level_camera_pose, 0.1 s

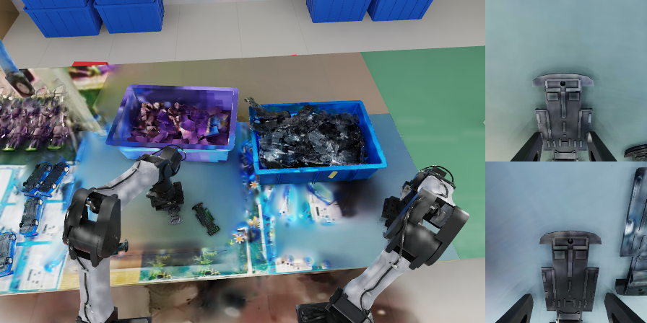R 493 917 383, -1 100 0, 90 1 -43, 69. L -247 918 444, 1 100 -1, 96 -1 29, 45. Camera 932, -1 83 56, 100 1 0
R623729346499600500590501457069 L438730361501600499596499529045

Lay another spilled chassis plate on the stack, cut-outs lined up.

R623731345500600500590500457068 L438727362501600503596498529034
